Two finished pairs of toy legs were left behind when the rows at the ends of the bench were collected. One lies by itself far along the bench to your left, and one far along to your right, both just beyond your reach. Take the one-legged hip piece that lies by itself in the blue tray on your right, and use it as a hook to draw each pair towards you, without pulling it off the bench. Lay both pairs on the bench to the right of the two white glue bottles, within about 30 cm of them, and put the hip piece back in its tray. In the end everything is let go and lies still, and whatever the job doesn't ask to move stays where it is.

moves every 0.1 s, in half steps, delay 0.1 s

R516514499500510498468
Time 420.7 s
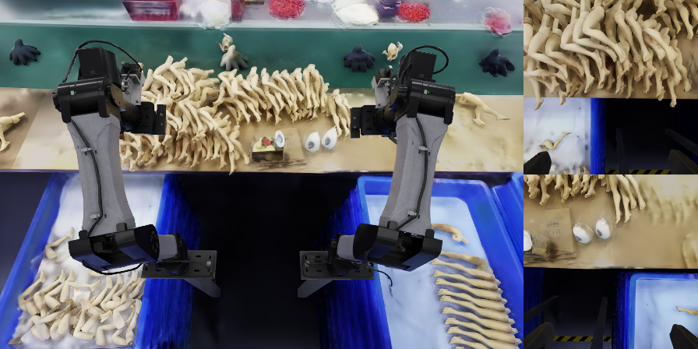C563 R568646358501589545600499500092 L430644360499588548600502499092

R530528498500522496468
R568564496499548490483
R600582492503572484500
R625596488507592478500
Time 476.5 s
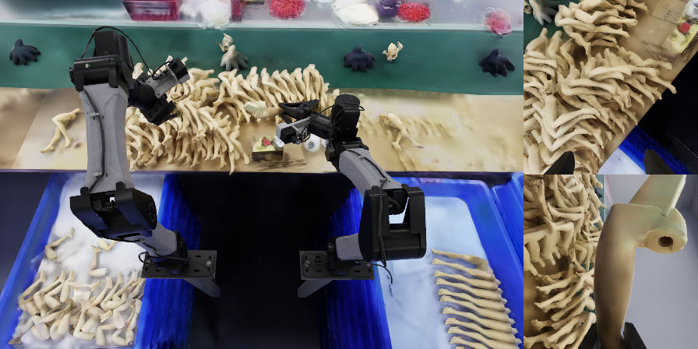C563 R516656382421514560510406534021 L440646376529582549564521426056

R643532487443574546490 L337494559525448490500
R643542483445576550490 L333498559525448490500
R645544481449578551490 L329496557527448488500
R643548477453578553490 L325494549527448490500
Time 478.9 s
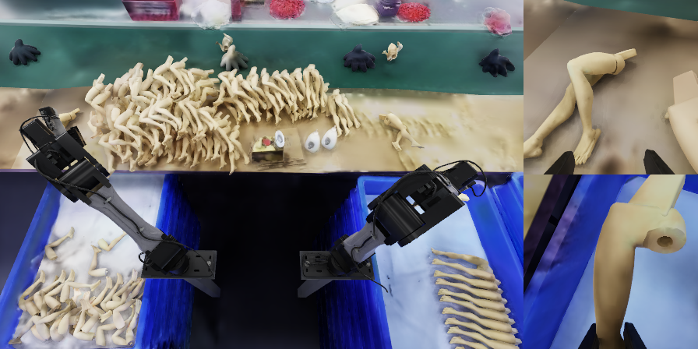C563 R636714335542588521531508405020 L334706398464557574591505541056

R588610432483592521490 L464478498509486511500
R563592446485574513490 L468482496507486512500
R545568455488558507490 L470482498507488510500
R526528468492538501490 L474484498507490510500
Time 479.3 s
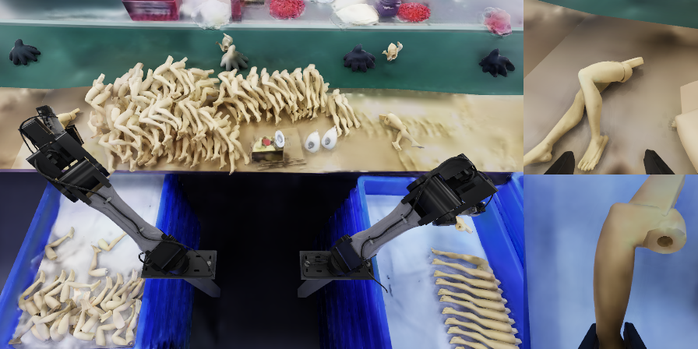C563 R647733327533595499492501400020 L332705398460554574589507544056

R521506481494524496490 L482490497504494506500
R515496485496516496490 L488496497502496504500
R511496485496512498490 L492500497
R509498485496510498490 L496502496
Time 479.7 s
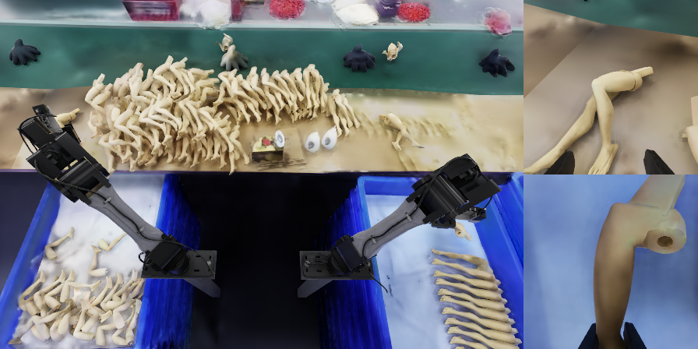C563 R649735326532595495483500402020 L329703398455551574588509547056

R509498485496508498490
R509500487496508498490
R505502492496504500490
R502502496
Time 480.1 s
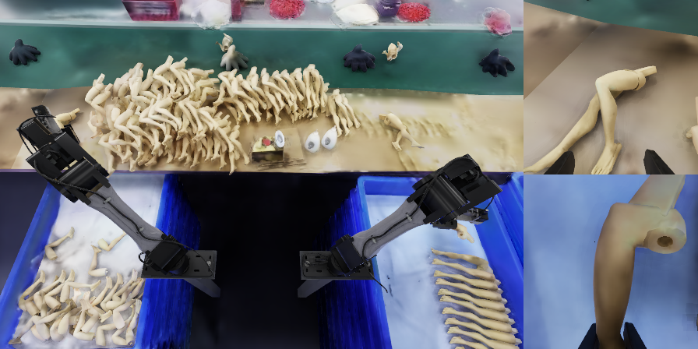C563 R650734325533594493479500402020 L329703397455551573587509548056

hold
hold
hold
hold
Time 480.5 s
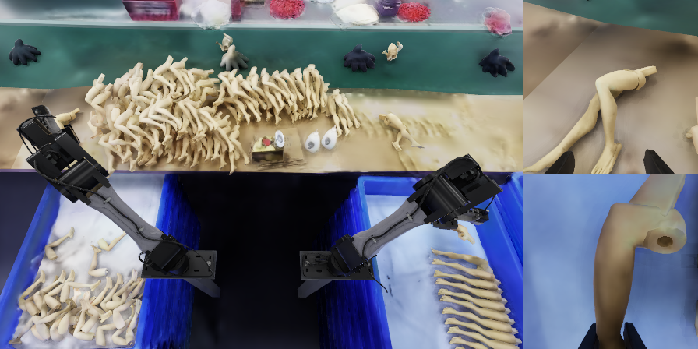C563 R651735324533594491479499402020 L329703397455551573587509548056

hold
R500508500 L502488506
R500514502500496498490 L501478510502502502500
R500532502498492498490 L498468526502504502500
R500544502496488496490 L493458545502506504500
R502544504496488494490 L486476559502508502500
R500538504497486492490 L486510563498508498500
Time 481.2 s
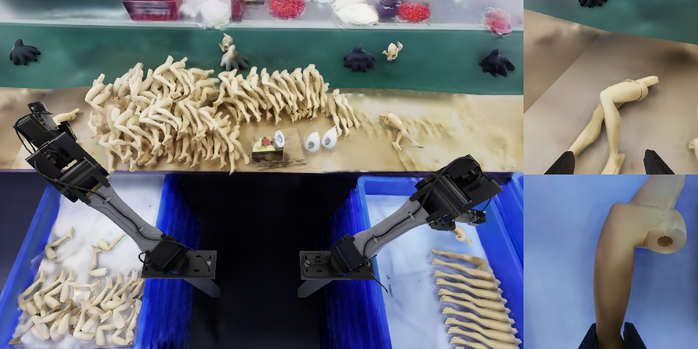C563 R651739324532594491479497402020 L326699400454548575587510548056

R498522504498488494490 L485556551493504492500
R500512504500490494490 L482584537491500489500
R500506504500492496490 L483572521493498490500
R496506502500492496490 L483548513496496494500
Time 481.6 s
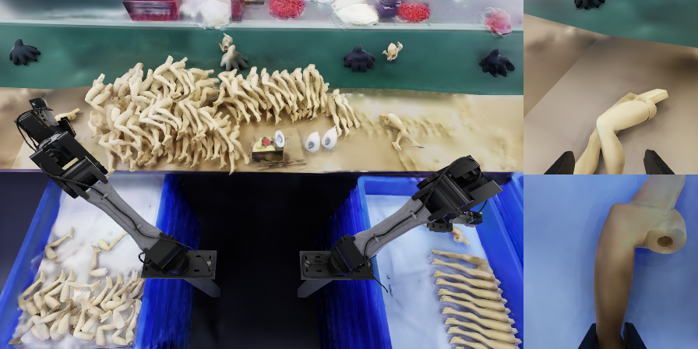C563 R651742324533594491481497402020 L321707407456549575588509546056

R494508502498492498490 L491514511
R494508502498492498490 L493490512
R496506500 L497484510
R496504502 L499488510
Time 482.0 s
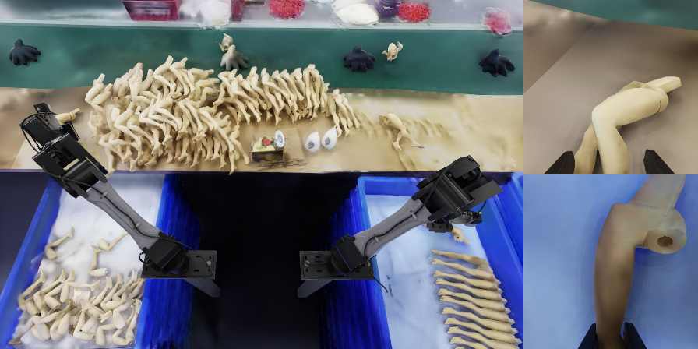C563 R651742324534593491483497401020 L320712408456551574588508547056

R498502502 L501490510
L501490510
L500494506
hold
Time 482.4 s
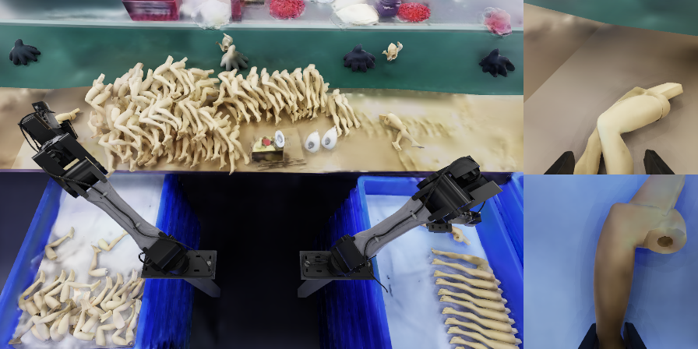C563 R651742324535593491484496401020 L319710408455550574587509548056

L502504500
L502504502
hold
L502502502
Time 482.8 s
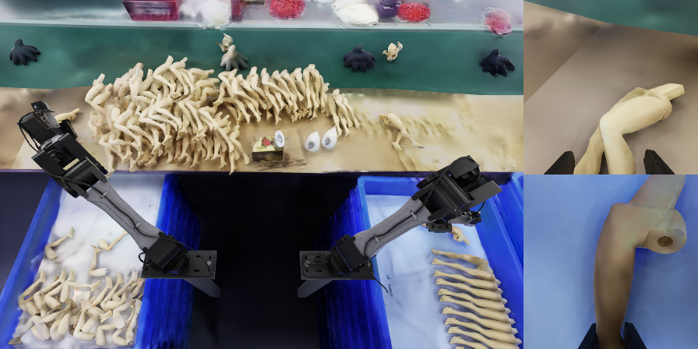C563 R651742324535593491485496401020 L319710408455551573587508548056

L502504502
L502504502
L502504502
hold
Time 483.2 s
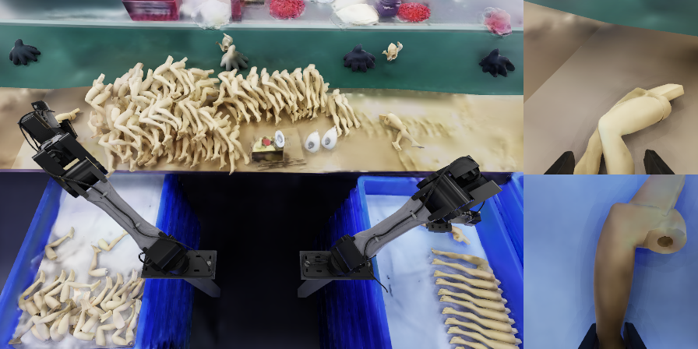C563 R651743324535593491485496401020 L319711408455551573587508548056

hold
hold
hold
R498500500500502500540 L500498500500500500460
R498500500500502500540 L500498500500500500460
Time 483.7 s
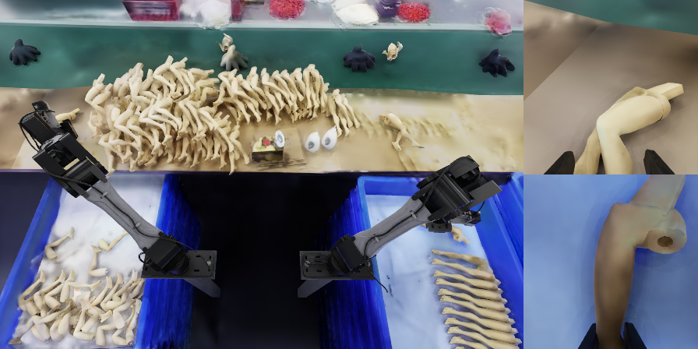C563 R651743324535593491485496401025 L320711408455551573587508548046

R498500500500500500533 L500498500500500500465
L500498500500500500481
L500498500500500500482
L500498500500500500482
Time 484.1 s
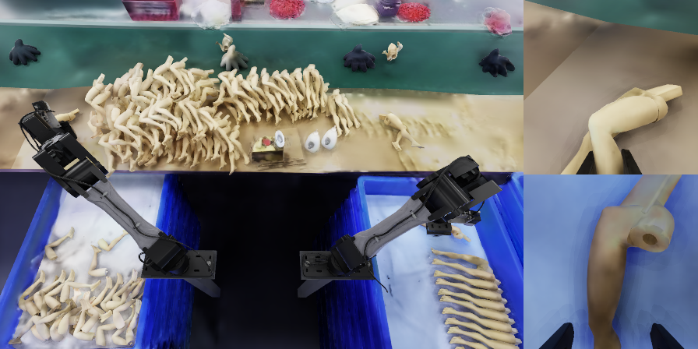C563 R651743324535593491485496401062 L320711408455551573587508548020

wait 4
R498494498
R498486500
R498468502 L498486498
R496448502 L498474496
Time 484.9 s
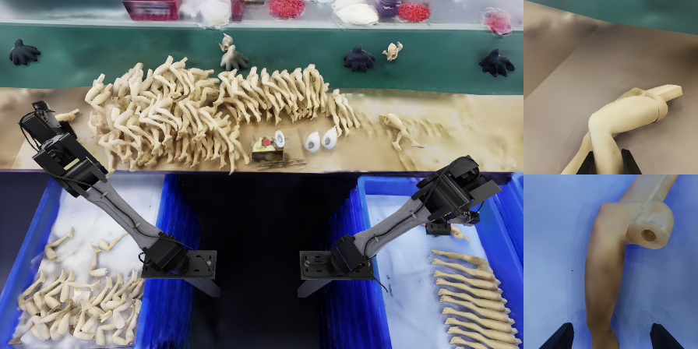C563 R650743324535593491485496401062 L320711408455551573587508548020

R494422504 L497440488
R496398506 L495408482
R491388513506500496500 L496364470
R483388515510500495500 L497320460504502506490
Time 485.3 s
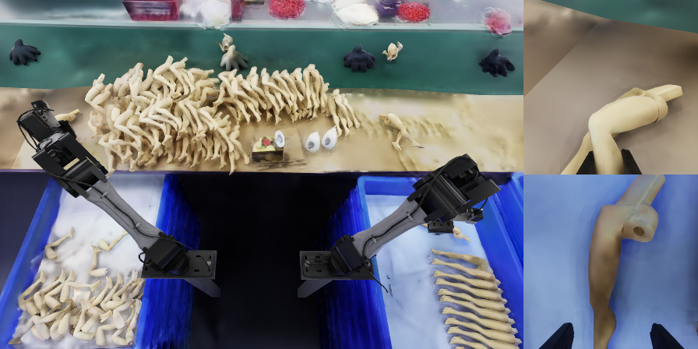C563 R649736324534593491486496401062 L320710408457555572588507548020

R465392524516498497500 L493278448509502509490
R450396531522496499500 L492258440511502513490
R427406545532492502500 L510266441511506509490
R414416558538488504500 L531290446506508504490
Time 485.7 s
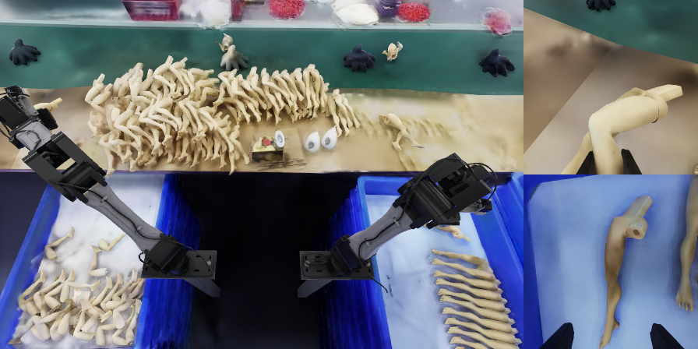C563 R645721327539592496487502401062 L318685401454553571586506550020

R406426568544486503500 L578324467505512492490
R407428576548484503500 L615348485505516482490
R407430582550484503500 L652368498506518472490
R411430586552482503500 L673372511510518467490
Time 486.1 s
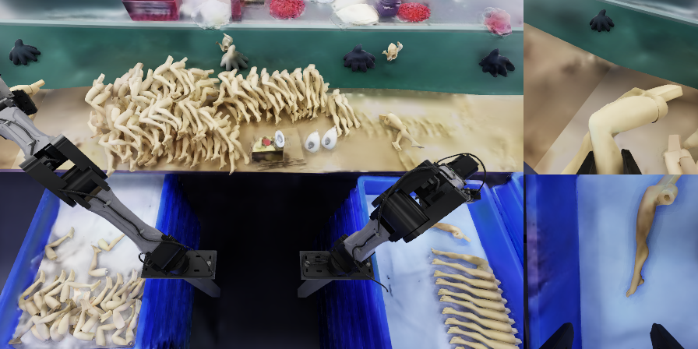C563 R631711335538591515494518402062 L325661396457554573587502549020

R412432590552480503500 L689382516512520461490
R414432592554480503500 L693388514513518457490
R416428594556480502500 L691400506513516453490
R418422595558480502500 L693410502511514449490
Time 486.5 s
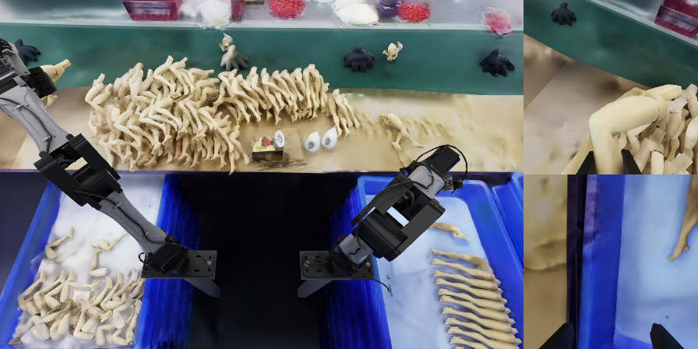C563 R616704346534587535503536407062 L351648401474559577590485541020

R418418595558478502500 L696422499511516445490
R416416596558476502500 L698430499508516443490
R414414592560476504500 L698438497506518439490
R413410588560474504500 L698448495504518438490
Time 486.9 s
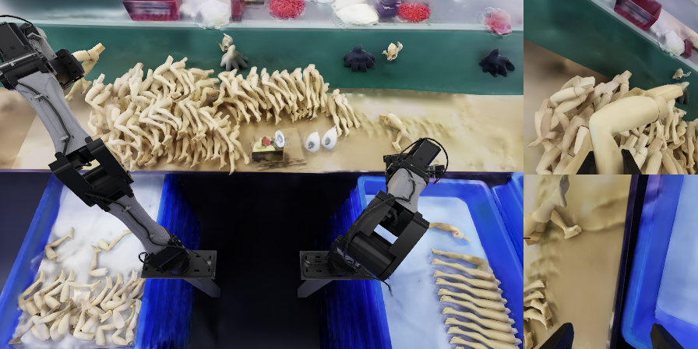C563 R603698357528578555512554417062 L380640405495561579586462535020

R411404584561474506500 L698460495498520434490
R409398584561472506500 L698468493496520432490
R407394580563472506500 L700478491489522429490
R405390574563470508500 L698480489487524427490
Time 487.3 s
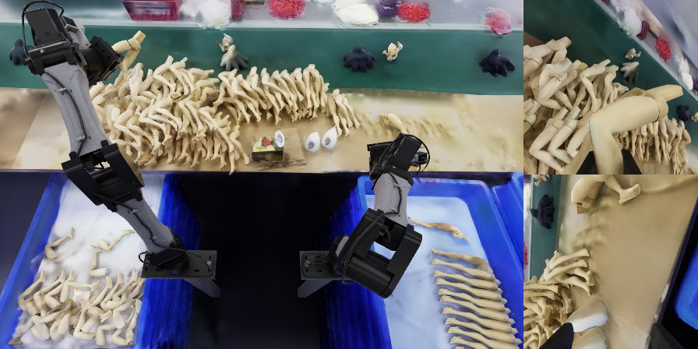C563 R589690367517566573519571432062 L409636408521560577574439528020

R404386568563470508500 L696480487483526427490
R404378564563468510500 L693482486481528427490
R402374558563468510500 L691480486477530427490
R399368553563468510500 L690480488477532429490
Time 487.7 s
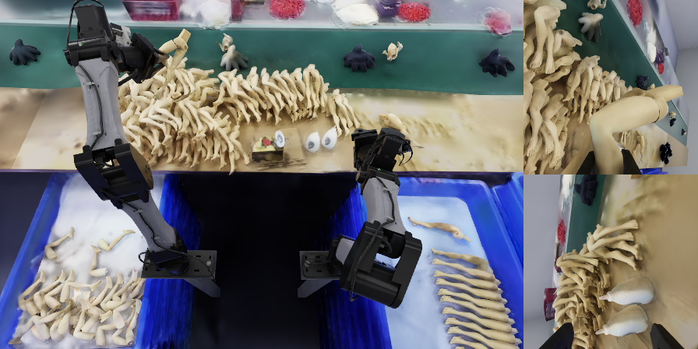C563 R574682376504550586523584450062 L440638409550557565554421529020

R399364545565468510500 L688476492476534431490
R398360539565466512500 L684486498474536432490
R398358531565466512500 L682498500468540434490
R397354525565466512500 L680506500464542436490
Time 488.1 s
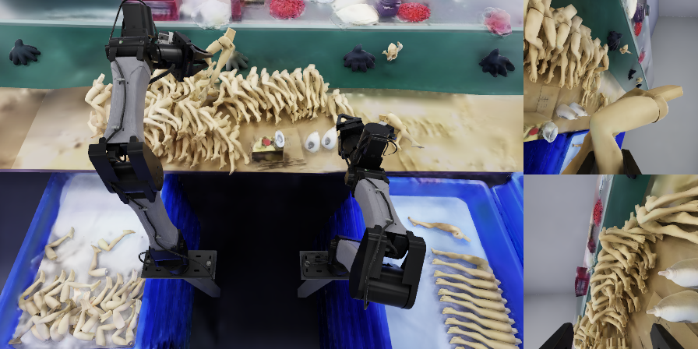C563 R559671382489531594523593472062 L470636408575546548532412534020

R395358519563466514500 L678508495462546440490
R397362515561466514500 L678504487462548442490
R404376510555468514500 L671502479465552448490
R414380506553470513500 L667500473465554452490
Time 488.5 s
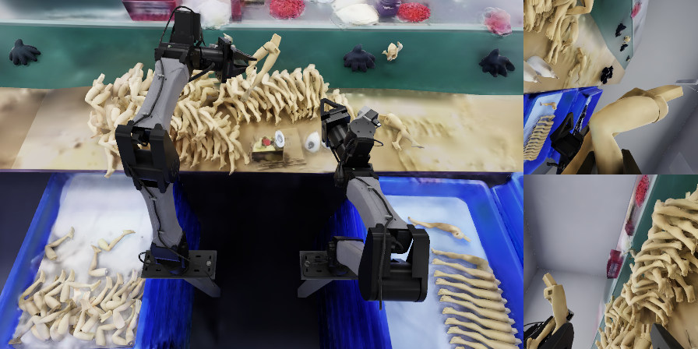C563 R543659386473510596520598495062 L500640408593531522517414549020

R436388500547478511500 L627496476473546462490
R454394495543482509500 L591484478484538469490
R472404494536488506500 L543462481498526476490
R484416493532490504500 L511452487507516482490
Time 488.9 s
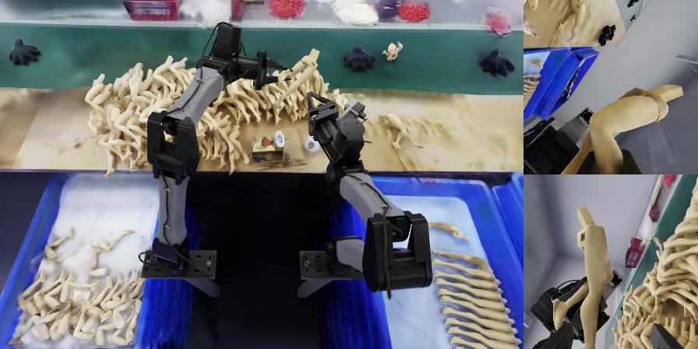C563 R534653387465498594515599507062 L523647405598518498515423562020

R488426495526492502500 L497458490511510487490
R490430495524492502500 L495468490509510491490
R490434495524492502500 L495472490510508493490
R490434495524492502500 L495476490510508493490
